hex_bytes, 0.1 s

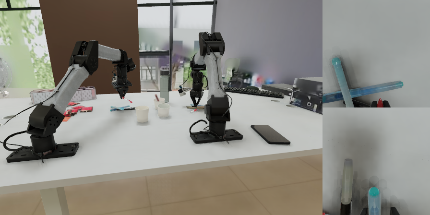R 215 309 1030, 1 100 0, 41 0 91, 24. L -236 258 1020, -11 96 26, 82 -6 57, 8. Camera 329, 0 31 95, 100 0 0

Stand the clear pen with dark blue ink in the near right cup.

8058028027F98007EBC167D384B77879B832836FFF
